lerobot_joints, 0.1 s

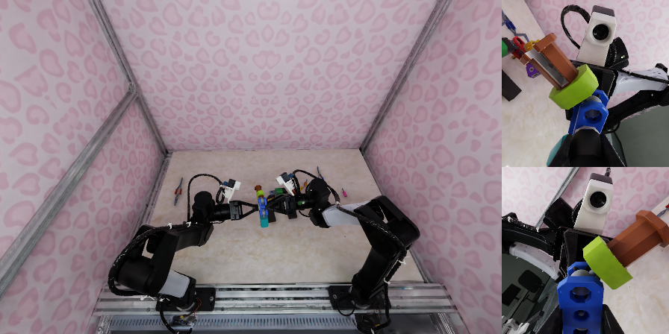R joints 27 102 41 62 -71 50, 261 8 198, -14 99 1, 65 10 -76, 32. L joints -19 83 25 56 64 -59, 253 59 199, 14 -99 -2, -47 -8 88, 24. Camera -133 67 872, 66 0 -75, -1 -100 -1
{"right_j1.pos": 27.0, "right_j2.pos": 101.5, "right_j3.pos": 41.4, "right_j4.pos": 61.8, "right_j5.pos": -71.1, "right_j6.pos": 50.3, "right_grip.pos": 35, "left_j1.pos": -18.6, "left_j2.pos": 83.0, "left_j3.pos": 24.6, "left_j4.pos": 56.3, "left_j5.pos": 63.7, "left_j6.pos": -59.3, "left_grip.pos": 26}

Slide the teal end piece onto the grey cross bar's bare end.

{"right_j1.pos": 27.0, "right_j2.pos": 101.5, "right_j3.pos": 41.2, "right_j4.pos": 61.5, "right_j5.pos": -70.6, "right_j6.pos": 50.7, "right_grip.pos": 0, "left_j1.pos": -18.7, "left_j2.pos": 83.6, "left_j3.pos": 24.3, "left_j4.pos": 57.6, "left_j5.pos": 62.9, "left_j6.pos": -19.7, "left_grip.pos": 0}
